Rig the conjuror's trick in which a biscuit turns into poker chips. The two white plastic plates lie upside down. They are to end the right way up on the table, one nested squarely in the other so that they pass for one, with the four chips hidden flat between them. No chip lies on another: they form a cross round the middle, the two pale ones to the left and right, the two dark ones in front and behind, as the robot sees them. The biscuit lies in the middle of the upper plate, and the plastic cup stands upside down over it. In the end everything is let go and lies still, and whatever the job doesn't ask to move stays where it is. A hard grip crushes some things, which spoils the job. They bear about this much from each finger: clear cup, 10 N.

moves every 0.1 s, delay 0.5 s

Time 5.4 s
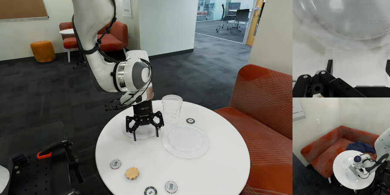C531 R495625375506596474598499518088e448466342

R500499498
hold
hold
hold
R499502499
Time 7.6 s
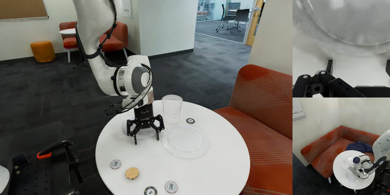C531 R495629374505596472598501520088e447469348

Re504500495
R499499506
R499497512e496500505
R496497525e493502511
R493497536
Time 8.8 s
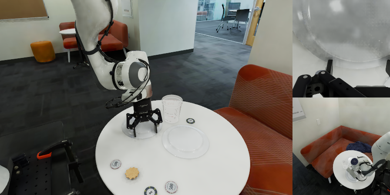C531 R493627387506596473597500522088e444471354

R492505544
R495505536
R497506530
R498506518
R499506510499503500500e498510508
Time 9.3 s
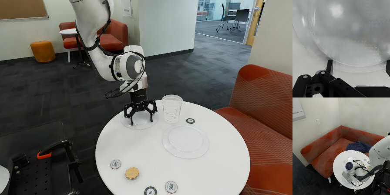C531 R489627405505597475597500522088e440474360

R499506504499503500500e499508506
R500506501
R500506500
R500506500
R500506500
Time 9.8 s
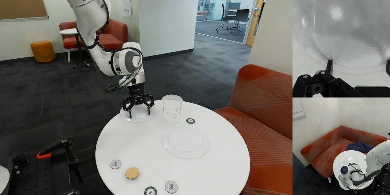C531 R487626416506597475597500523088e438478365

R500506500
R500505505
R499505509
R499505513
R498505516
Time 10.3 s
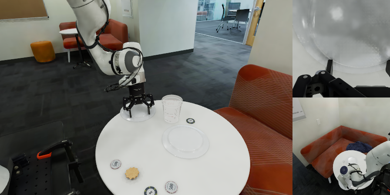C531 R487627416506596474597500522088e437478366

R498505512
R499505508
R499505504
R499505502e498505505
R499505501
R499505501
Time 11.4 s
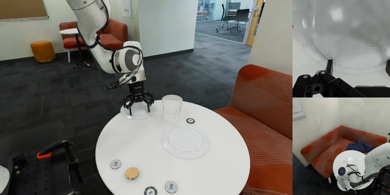C531 R487626421506596474598500521088e436480368

R499500500
R499492500
R499485500
R500477494499498500500
R501468488499497500500
R504464464499489500500
R506463440499482500500
R510466417499475500500e491442461
R512469403500470499500e492440454
R520472404501467500500
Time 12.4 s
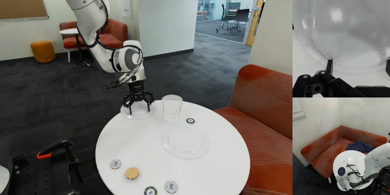C531 R487625422506597474597500522088e436478367

R524475411502466500500
R539478427502465501500
R552482440502465501500
R566486455502463501500
R575491466502462500500
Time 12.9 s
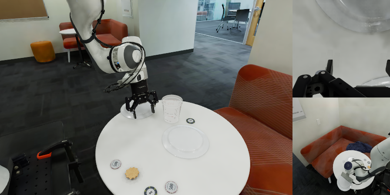C531 R496617398514596474587501549088e436468358

R582496483502459500500
R586504498502457500500
R587513516502454500500
R588519528502452499500e550558469
R579525531502458498500e545564475
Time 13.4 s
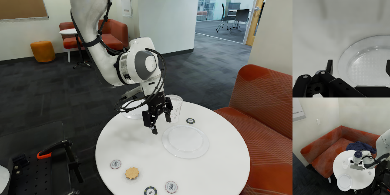C531 R518612374522596482559502581088e444464345

R569529530502465498500
R551532523502477499500
R537533517501486499500
R524530510500493500500
R516525507500496500500
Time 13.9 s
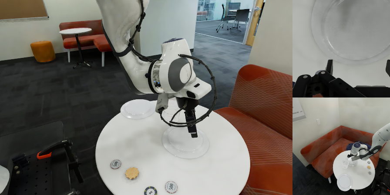C531 R548614375526596497508501600088e458475333

R510514505
R508504504
R506498502
R504496501
R502496501
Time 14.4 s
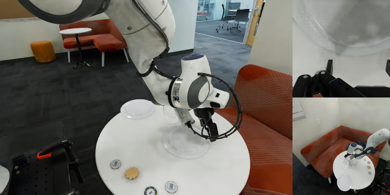C531 R560627380527596503488500599088e467492330

R501496501
R501497500
R501497499
R500498498
hold
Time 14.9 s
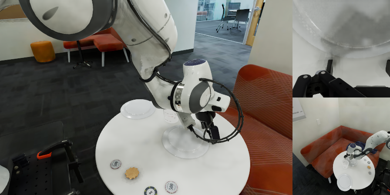C531 R562629381527596504487500599088e468496330

hold
hold
hold
hold
hold
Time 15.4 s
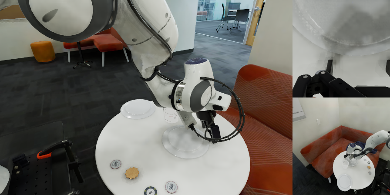C531 R562628381527596504487500599088e468496330

hold
R491500496
R484500493
R475499489500502500500
R470497487501504499500
R460497484501508499500
R452497483500511499500
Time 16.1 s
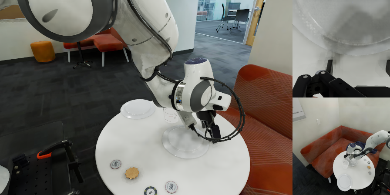C531 R562628381527596504486500599088e468496329

R446496482500514499500
R442497482500515500500
R440497483500516500500
R439497483501517500500
R439497485501517500500
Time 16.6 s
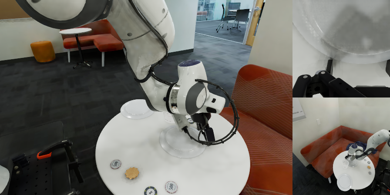C531 R554629378527596503490500599088e466490331

R439497488501517500500
R440497490501516500500
R440497492501516500500
R441497495502516500500
R442497498502515500500
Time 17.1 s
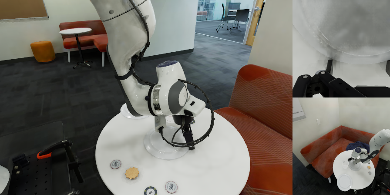C531 R536629373527596497507501600088e458481340

R443497502502514500500e461487535
R444498505503514499500e460489534
R445498507503514499500
R445498508503514499500
R447498511503513499500
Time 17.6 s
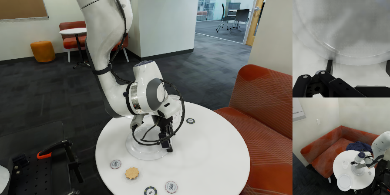C531 R516629372526596491524502597088e447474352

R449498513503513499500
R450498516503512499500
R451498518503512499500
R453498518503512499500
R455499517503512499500
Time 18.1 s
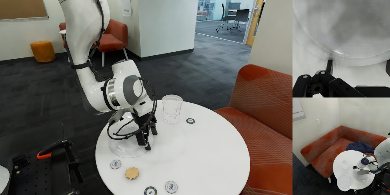C531 R498629375525596487535503593088e435471362

R461499514502511499500
R467499511502509499500
R478500506502507499500
R487500502502506500500
R494500499502506500500
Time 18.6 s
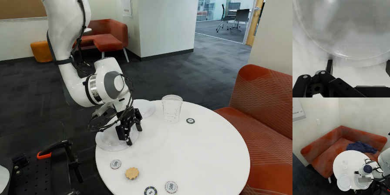C531 R481628382524596486544502590088e423468368

R497500499502506500500e494500503
R497500499502506500500e494500503
R496500500501504500500
R496500500
R497500500
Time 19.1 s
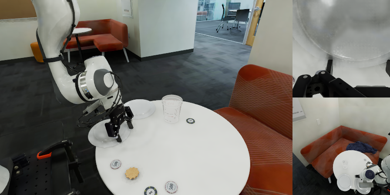C531 R473628385524596486546501589088e417467370

R498500500
hold
R498494500
R499489500
R495478502498499500500
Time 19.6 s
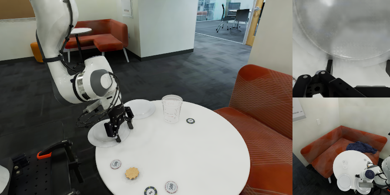C531 R473628385524596485550501587088e416467371

R493468505495497500500
R482466514483488500500
R472468523473481501500
R463473532464474501460
R459480539460470501460
R461486541458468501460
R464492541456467501467
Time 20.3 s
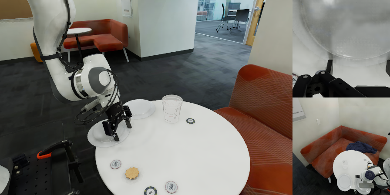C531 R470625385523595480546507588088e412465370

R468498542455467501476
R468502543455467501485
R469505544455468501494
R469507545455469500500
R474513541458474498500
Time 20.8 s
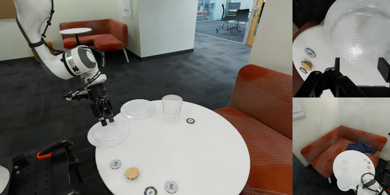C531 R450615395534576445513554583057e397467374

R479519537461478495500
R488529529466485491500
R496537522471491488500
R505539514478495487500
R511538508484498488500
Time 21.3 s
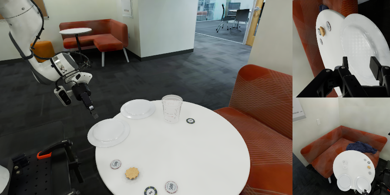C531 R435613407560540430486591540042e383489384

R518528502490499491500
R521517499495499495500
R522508496498499498500
R522501493
R517500497
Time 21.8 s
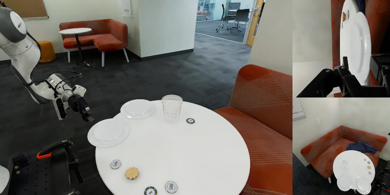C531 R431622410571506430496600504042e375519388

R512501499e508490503
R508502502502498503500e506491503
R504503503502498503500
R502503503502499503500
R502504503503499503500
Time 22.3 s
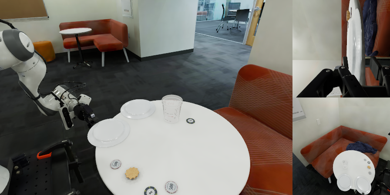C531 R437626406571497430502600498042e377532386

R502503502502499502500
R502502501
hold
hold
hold
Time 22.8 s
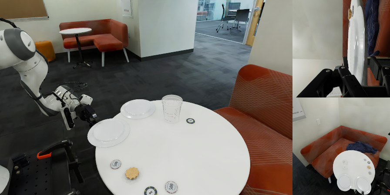C531 R439626406572498430501600498042e378531387

hold
hold
hold
hold
R500500501500500500460
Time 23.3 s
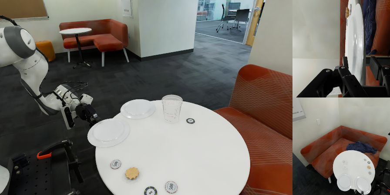C531 R439626406572499431500600499042e378529387

R500500501500500500460
R500500501500500500461
R500500501500500500471
R500499501500500500479
R500499501500500500489
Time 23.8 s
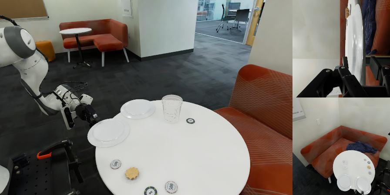C531 R439626406572499431500600499039e378529387

R500482500500500500494
R500465500500501501494
R499452500494501506494
R498445499489501512495
R498447497477500523500e508439503
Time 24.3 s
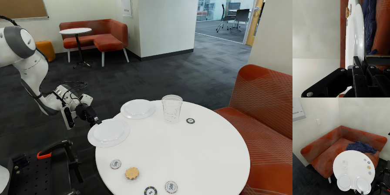C531 R439626406572499431500600499007e378527387

R498452494468500532500
R504458489462498536500
R511461486458497538500
R520466481456493538498
R526472478456490539498
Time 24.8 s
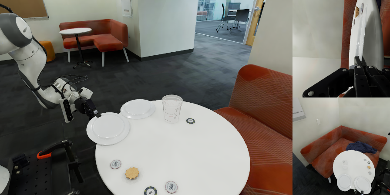C531 R440613408572500431492599491003e379517389

R532478476457487540498
R535481474458486540498
R537483472458485540498
R538484471458485540498
R542488469458484540498
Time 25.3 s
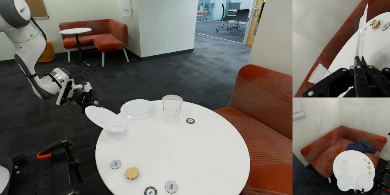C531 R444602406576500436455571446003e385500388

R544492468458484540498
R548497466458484540498
R549501465458483539498
R550503465458483539498
R551504465458483538498
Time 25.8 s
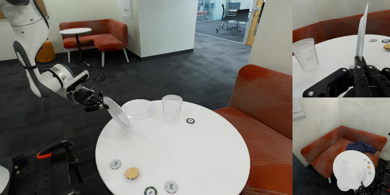C531 R458598399586509449449508415003e395484384

R551504466458482538498
R552505467458482538498
R551506468459482538498
R550506469459482537498
R543511474465484531498
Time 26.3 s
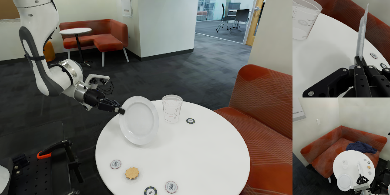C531 R477601389587527459479445419003e409471375

R535516478471487526498
R523523488480490518498
R516530496487493511498
R511532500492495506498
R509532501494497503498
